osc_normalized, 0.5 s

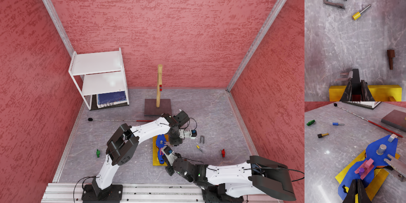R 159 -12 78, 60 60 -53, 70 -71 0, 4. L 254 -100 82, 1 -35 -94, -100 1 -2, 14. Camera -116 57 901, 63 0 -77, 1 -100 1

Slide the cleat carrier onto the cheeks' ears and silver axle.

[-0.003, 0.000, 0.000, 0.000, 0.000, 0.000, 0.92, 0.003, 0.004, 0.011, 0.000, 0.000, 0.000, 1.00]
